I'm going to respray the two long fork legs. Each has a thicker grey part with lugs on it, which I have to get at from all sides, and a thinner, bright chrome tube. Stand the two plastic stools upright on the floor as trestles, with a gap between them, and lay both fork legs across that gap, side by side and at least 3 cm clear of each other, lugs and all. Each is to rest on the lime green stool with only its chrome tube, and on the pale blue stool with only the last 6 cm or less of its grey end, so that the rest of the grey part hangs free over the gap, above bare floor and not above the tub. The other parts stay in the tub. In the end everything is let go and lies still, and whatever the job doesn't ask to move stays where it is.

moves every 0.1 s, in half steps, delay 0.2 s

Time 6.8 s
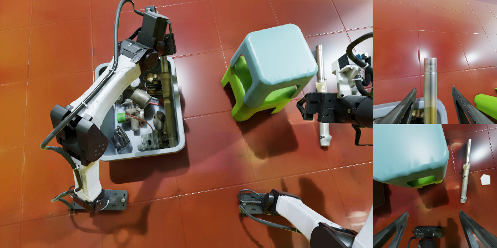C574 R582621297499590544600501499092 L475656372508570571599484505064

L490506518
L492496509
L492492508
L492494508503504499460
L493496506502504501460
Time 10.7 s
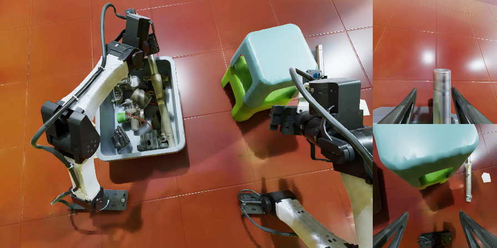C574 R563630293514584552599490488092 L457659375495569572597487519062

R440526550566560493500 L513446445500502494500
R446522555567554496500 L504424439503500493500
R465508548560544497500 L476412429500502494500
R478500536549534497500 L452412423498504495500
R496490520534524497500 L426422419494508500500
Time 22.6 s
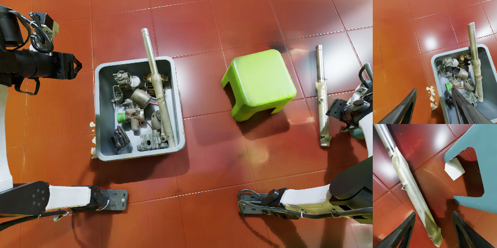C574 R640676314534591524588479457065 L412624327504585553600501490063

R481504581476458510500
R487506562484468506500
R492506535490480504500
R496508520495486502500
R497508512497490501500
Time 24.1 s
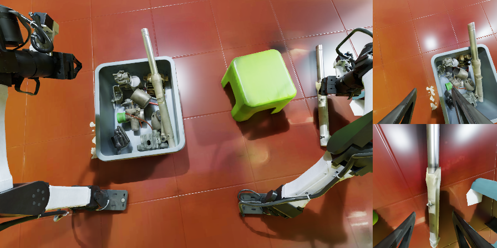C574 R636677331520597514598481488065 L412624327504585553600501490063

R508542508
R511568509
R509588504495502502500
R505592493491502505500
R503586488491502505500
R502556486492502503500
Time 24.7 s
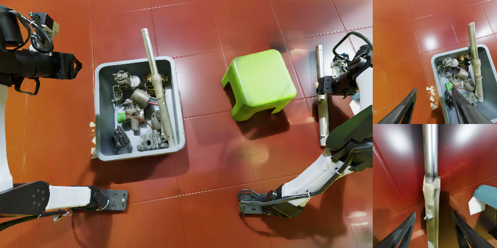C574 R638687336521596516597481488065 L412624327504585553600501490063

R500532485495502502500
R500518485
R500516485
R500516485
R500516485
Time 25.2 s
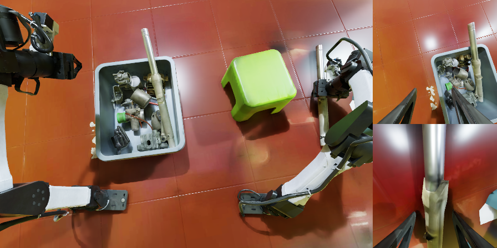C574 R638692336521597515597481488065 L412624327504585553600501490063

R501512487497502501460
R501506492497502501460
R502502496500500500460
R497502497499500502468
R495502496499500502468
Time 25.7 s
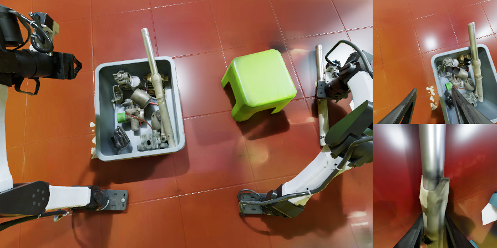C574 R638694335521597514597481488033 L412624327504585553600501490063

R495502496499500502468
R495482496
R495460496
R498432499
R500406500
R511392515509500493490
R524376536519500486490
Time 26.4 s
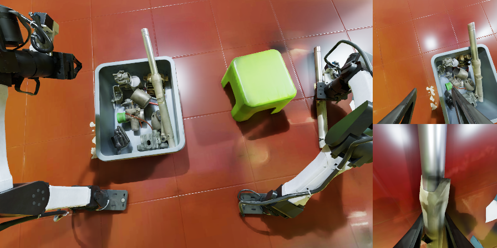C574 R635694330514599506598486489034 L412624327504585553600501490063

R535378550525500482490
R541384557529502478490
R540392554529502478490
R535400545526502480490
R536402543526500480490
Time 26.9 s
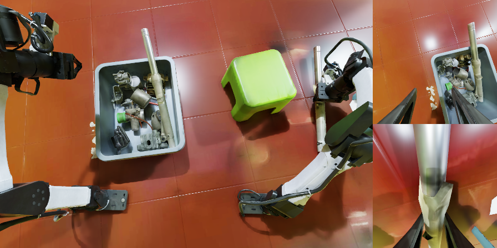C574 R633691328510599503599490490033 L412624327504585553600501490063

R535402545526500480490
R532406542524500480490
R528414536520500483490
R522428525517502485490
R518440514512502488490
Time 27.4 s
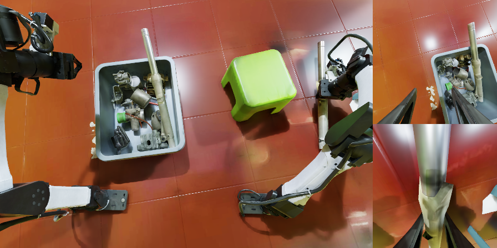C574 R635686332514599508599487489033 L412624327504585553600501490063

R512454507508500491490
R508470506505500493490
R503486503
hold
R499506497
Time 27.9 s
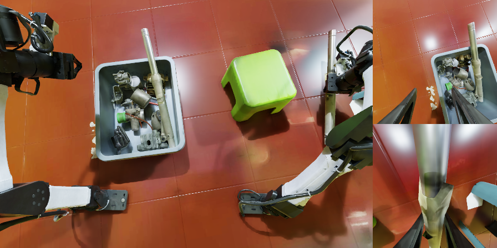C574 R638678334519597513598482488033 L412624327504585553600501490063

R501506498
R500504500
R500504500
R500504500
R500504500
R500504500
R500504500
R500504500
R494476500499494497490
R487448499496486494490
R481408499497476488490
R477376508498466480490
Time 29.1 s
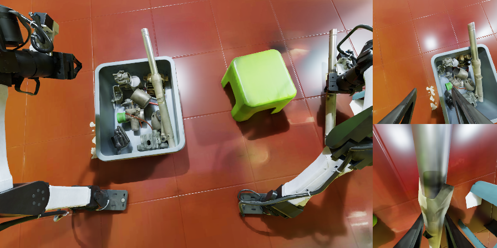C574 R637677332518598510598483490033 L412624327504585553600501490063

R472358514502452475490
R471352518504444471490
R476372516505436467490
R482398512503432467490
R488432508498430469490
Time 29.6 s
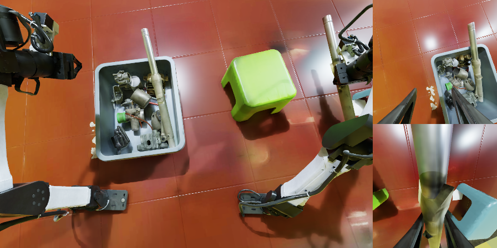C574 R631653334526595516594471517033 L412624327504585553600501490063

R493454510495430470490
R495478511495428472490
R492498509493426475490
R491514511493422482490
R489520515493420486490
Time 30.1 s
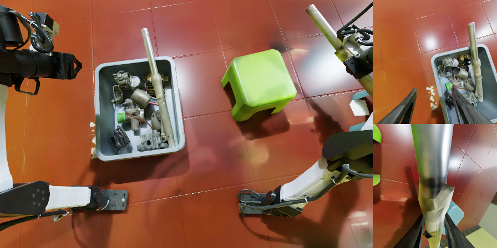C574 R630640338534588533572453551033 L412624327504585553600501490063

R493522517496424490490
R497522516499428491490
R496528514503442493490
R492536514504452495490
R487546510503466499490
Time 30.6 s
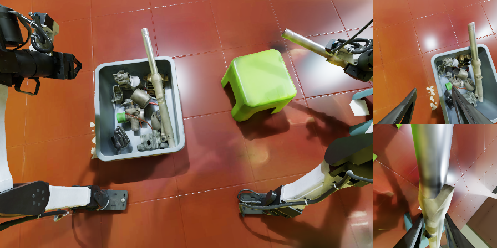C574 R631644341524587543538451578033 L412624327504585553600501490063

R483552508503474503490
R484550506504482506490
R485546505506488507490
R488538503507492505490
R490534502507494505490
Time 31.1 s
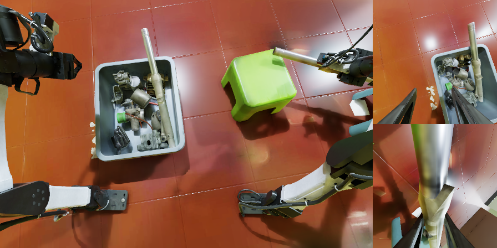C574 R630655342520588543528452583033 L412624327504585553600501490063

R488518502508494506490
R489516500506494507490
R487516499504494506490
R487516499503494508490
R487516499503494508490
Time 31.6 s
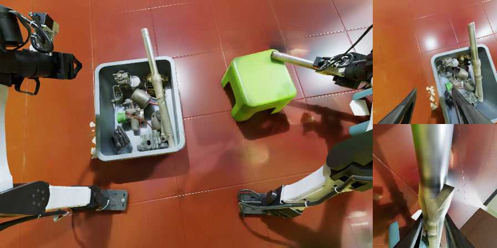C574 R630657342521587546528450582033 L412624327504585553600501490063

R489516500503494508490
R488514502501496507490
R488514502501496507490
R488514503501498507490
R488514502499498508490
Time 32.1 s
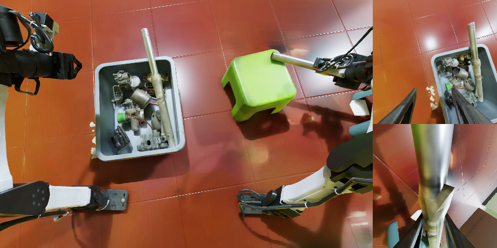C574 R630657342521586547527449582033 L412624327504585553600501490063

R488514502499498508490
R490512504498498506490
R490514502498498506490
R492512503
R495512502
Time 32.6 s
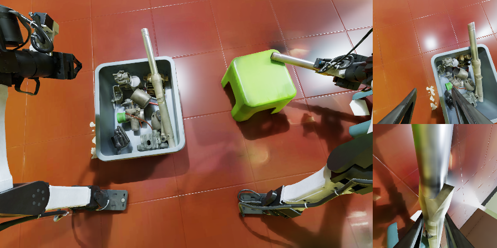C574 R630657342520586548526448581033 L412624327504585553600501490063

R496512500
R496512500
R496512500
R497510501
R497510501
R497510501
R497510501
R497510501
R497510501
R497510501
R497508501
R497508501
R497508501
R499508502
R499508502
R499508502
R499508502
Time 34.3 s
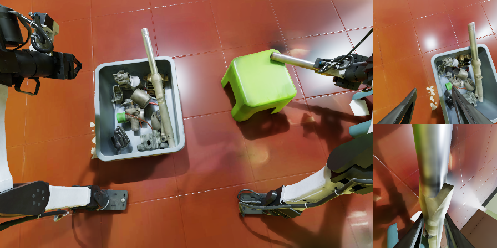C574 R630657342518586548527449582033 L412624327504585553600501490063

R500508500
R500508500499500502532
R500508500499500502532
R501508498498500499525
R513514490492502492500
R519514486491502490500
R518514488491502490500
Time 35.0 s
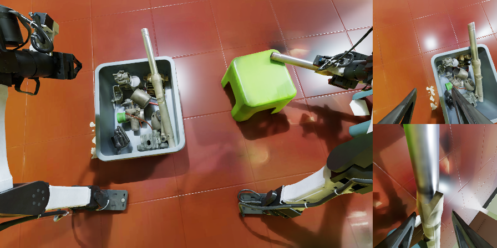C574 R627656344514585551529447580064 L412624327504585553600501490063

R512494477493500491500
R505474467494500493500
R485456463496502498500
R472434464
R440414472507510499491
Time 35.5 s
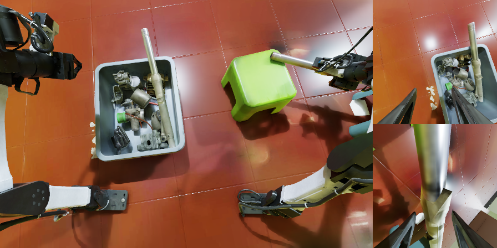C574 R627658340515588545529452583064 L412624327504585553600501490063

R407408478509516504491
R373420483509522510495
R363436481507528514500
R362452477504534517500
R364460473503538519500
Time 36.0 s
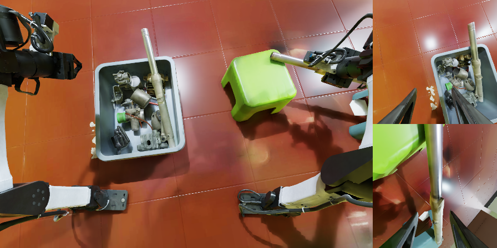C574 R607644339514587548534451580056 L412624327504585553600501490063

R366466474503544519500
R366468474505546519500
R368470474507548518500
R371464476511550520500
R373464477516552520500
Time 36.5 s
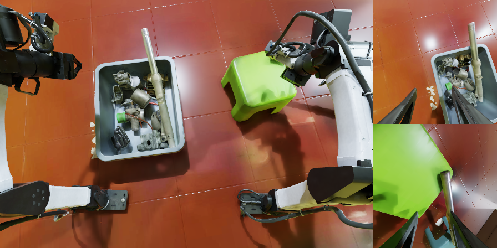C574 R574642336511590542551458575056 L412624327504585553600501490063

R373466481517552520500
R374478479517552520500
R375488482516552520500
R374504484515550517500
R374510484515550517500
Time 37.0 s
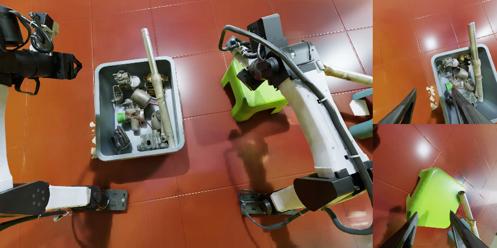C574 R542639331510588546571461559056 L412624327504585553600501490063

R375512482516546518500
R377510483518544519500
R377512483517538520500
R377514483517534520500
R378520481516528520500
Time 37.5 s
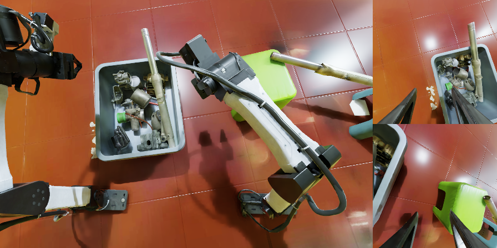C574 R510644326509586550584467542056 L412624327504585553600501490063

R377522478516524520500
R379530479515522521500
R379536479517520522500
R399546483515524521500
R421554486511526520500
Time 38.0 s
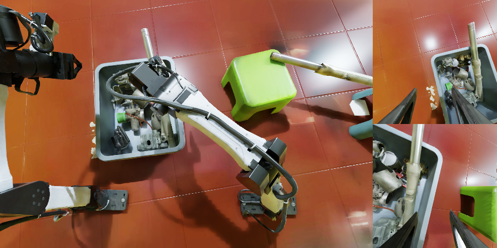C574 R478654319501583555592477532056 L412624327504585553600501490063

R458550495509528515500
R483542504508528512500
R501518507508522508500
R508510506506514502500
R513510501503508497500
